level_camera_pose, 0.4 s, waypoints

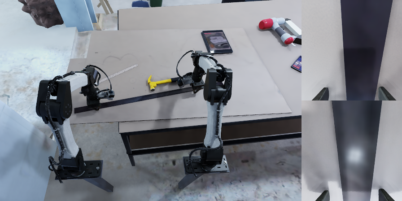R 268 870 653, 0 100 -2, -22 2 98, 59. L -306 870 533, 0 100 2, 22 2 -98, 61. Camera 888, 1 84 54, 100 -1 0
R567717413500600498478502598059 L423717383500600502522502402061

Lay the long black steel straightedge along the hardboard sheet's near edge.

R567720414500600500479500598048 L423720381500600499522499402050
